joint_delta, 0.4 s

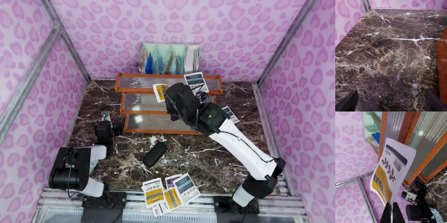R joints 53 97 116 -56 21 108, 322 15 388, 73 38 -56, -52 -21 -83, 4. L joints -1 89 24 34 -15 -3, 372 345 62, 81 25 -53, 24 -97 -9, 90. Camera -97 1 973, 52 2 -85, 4 -100 -1

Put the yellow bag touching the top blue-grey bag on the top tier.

R438630642467505483496
